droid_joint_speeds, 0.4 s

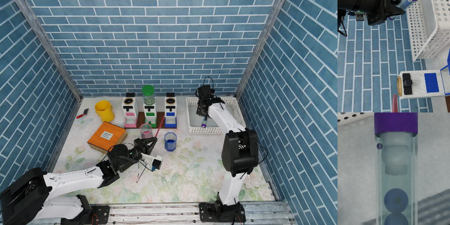R joints 8 107 90 -43 19 23, 470 -288 150, 52 -25 -82, -36 -93 5, 25. L joints -52 76 28 42 -5 87, 265 -2 204, 69 -72 -11, -10 5 -99, 7. Camera -120 -62 867, 64 -1 -77, -1 -100 0

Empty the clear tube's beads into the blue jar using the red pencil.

[-0.17, 0.23, 0.31, -0.04, 0.04, 0.03, 0.90, -0.12, 0.59, 0.20, 0.46, 0.04, 0.07, 1.00]
